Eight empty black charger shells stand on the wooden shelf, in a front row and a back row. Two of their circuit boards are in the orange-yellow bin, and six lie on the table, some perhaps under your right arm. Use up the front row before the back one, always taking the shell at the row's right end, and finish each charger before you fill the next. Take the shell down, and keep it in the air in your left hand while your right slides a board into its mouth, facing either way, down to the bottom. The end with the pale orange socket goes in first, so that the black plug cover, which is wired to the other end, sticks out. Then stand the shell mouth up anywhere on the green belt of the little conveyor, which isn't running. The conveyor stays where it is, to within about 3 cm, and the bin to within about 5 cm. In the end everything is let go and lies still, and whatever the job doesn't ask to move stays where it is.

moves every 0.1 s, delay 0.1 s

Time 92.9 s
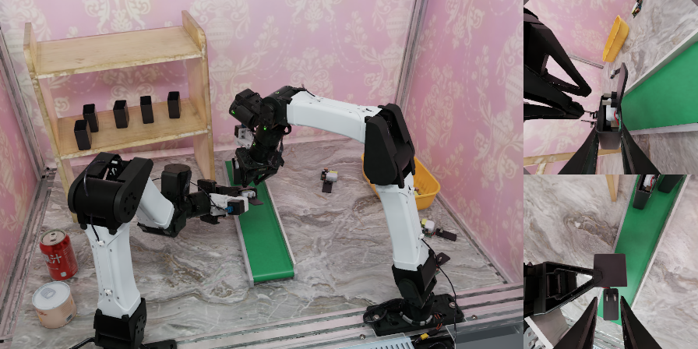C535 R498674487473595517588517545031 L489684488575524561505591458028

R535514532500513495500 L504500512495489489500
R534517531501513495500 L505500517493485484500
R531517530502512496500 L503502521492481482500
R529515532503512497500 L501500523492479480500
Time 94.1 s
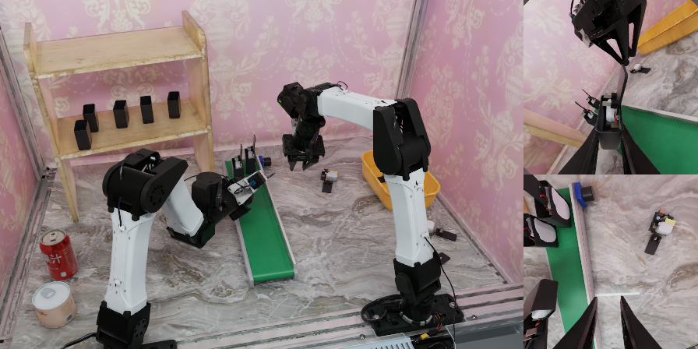C535 R530684517492595529600507506031 L496684503545510589566562459028

R530530535500513496500 L496499525493476479500
R530528535501513496500 L496502524491476479500
R530525537502513496500 L495506523490477480500
R528522537503513496500 L495509523490477480500
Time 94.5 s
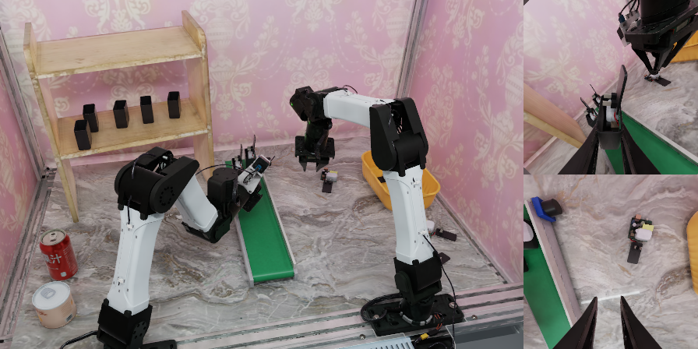C535 R539690524499596529600503495031 L498682509531508595583547469028

R527521538503512497500 L495511522489477481500
R524518534503511497500 L495514521489477481500
R521517531502510497500 L494515520489477481500
R517516526502508498500 L493518520489477482500
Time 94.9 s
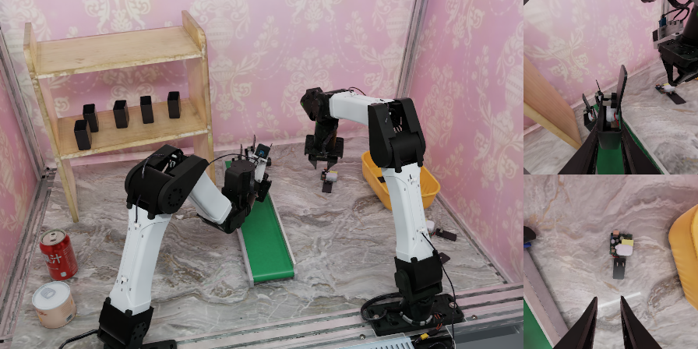C535 R547694533504595531599501484031 L500681516514511598595527483028

R515516523501506498500 L492521519488477482500
R514516519501504498500 L491525517488477482500
R512515518500503498500 L490528515488478483500
R510514516 L489530514490482488500
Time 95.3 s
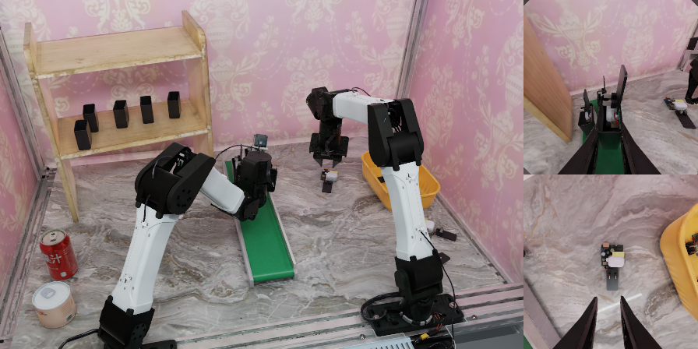C535 R551696538507595532598500479031 L500683523497519598600505502028

R508514516 L489531512492487493500
R507515514 L490529510494492497500
R506516513 L491526509496494500500
R504517513 L493520508498496500500
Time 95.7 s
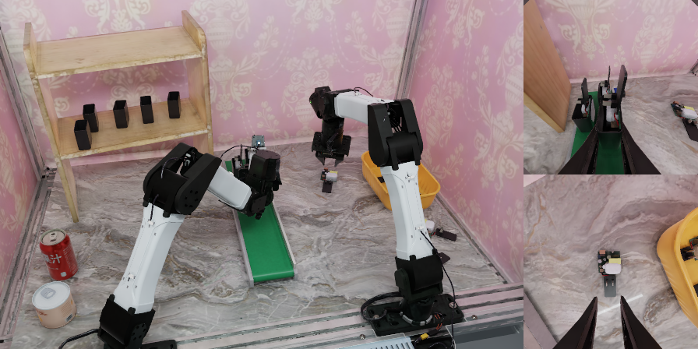C535 R552697540507594532597501477031 L499689525492525597600501508028

R503518513 L492517508499496501500
R503516511 L492515506500496501500
R503514509 L492514506500497501500
R503512508 L492514506501497500500
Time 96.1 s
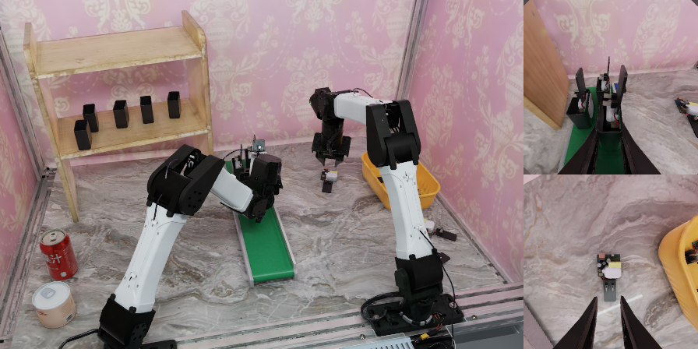C535 R552698541507595532597500477031 L499693525492526596600501508028

R502511508 L492513506501497500500
R502512508 L492511506501497500500
R502511507 L492509505501497500500
R502507504 L492507505501497500500
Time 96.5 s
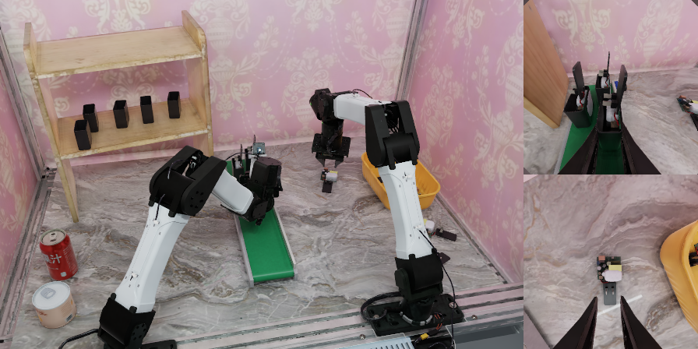C535 R553701543508595531597499478031 L499694525492526596600501508028

R501502502 L492506505501497500500
R500498502 L492507504501497500500
R500498501 L492508504500497500500
R500498501 L493507503500497501500
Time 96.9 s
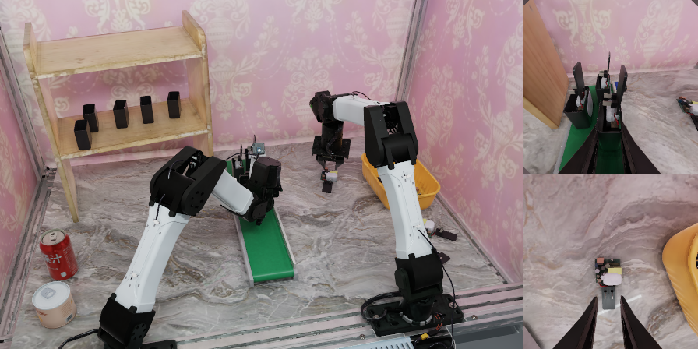C535 R553701544508595531598499478031 L499695526491526596600501509028

L495504502
L497502501
hold
hold
